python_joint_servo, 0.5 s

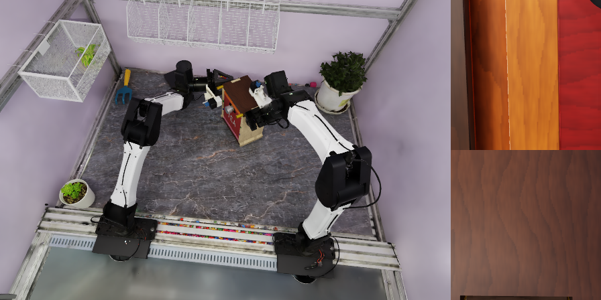R joints 24 100 88 -49 -6 -10, 399 -117 179, 42 28 -87, 55 -83 0, 88. L joints -14 144 108 38 65 92, 557 5 181, 18 -98 1, 4 -1 -100, 41. Camera -160 -30 888, 50 3 -87, 10 -100 2
right.servo_j([0.412, 1.748, 1.538, -0.848, -0.100, -0.168])
right.gripper.move(0.088)
left.servo_j([-0.250, 2.519, 1.879, 0.657, 1.134, 1.604])
left.gripper.move(0.041)

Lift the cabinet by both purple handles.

right.servo_j([0.418, 1.749, 1.521, -0.828, -0.099, -0.159])
left.servo_j([-0.256, 2.539, 1.881, 0.655, 1.128, 1.584])
left.gripper.move(0.040)
